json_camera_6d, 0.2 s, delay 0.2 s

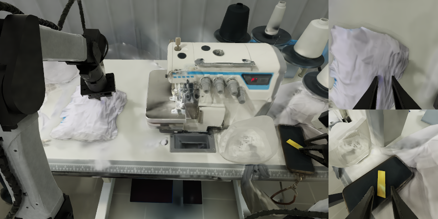R 405 106 606, -55 4 84, 70 -53 48, 36. L -202 -42 716, -4 40 91, 99 -14 10, 30. Camera 560, -1 -66 -75
{"right": {"position": [0.405, 0.106, 0.606], "rotation": [-0.459, -0.849, -0.262, 0.701, -0.527, 0.480], "gripper": 0.036}, "left": {"position": [-0.202, -0.042, 0.716], "rotation": [-0.165, -0.905, 0.391, 0.986, -0.137, 0.100], "gripper": 0.030}}

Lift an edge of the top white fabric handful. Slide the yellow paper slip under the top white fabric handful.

{"right": {"position": [0.403, 0.111, 0.609], "rotation": [-0.463, -0.848, -0.258, 0.700, -0.529, 0.480], "gripper": 0.036}, "left": {"position": [-0.203, -0.033, 0.718], "rotation": [-0.166, -0.897, 0.411, 0.986, -0.136, 0.101], "gripper": 0.030}}
